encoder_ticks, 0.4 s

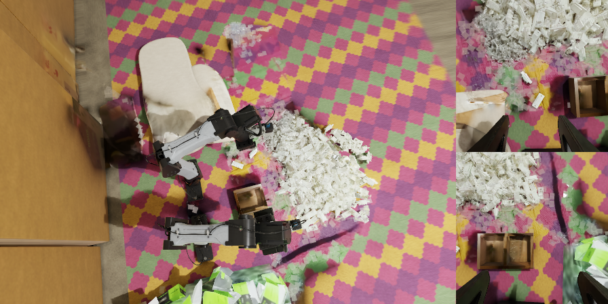R joints -12 76 98 -84 -6 -12, 271 -170 314, 48 2 -88, 3 -100 0, 92. L joints 13 75 89 -79 6 14, 273 179 277, 43 -1 -90, -3 -100 0, 53. Camera 107 -188 1292, 6 32 -95, 98 -20 0
1913,2911,3162,1090,1974,1917,92,2198,2905,3062,1146,2121,2206,53

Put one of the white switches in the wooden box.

1913,2911,3162,1090,1974,1917,92,2216,2856,2888,1221,2151,2340,52
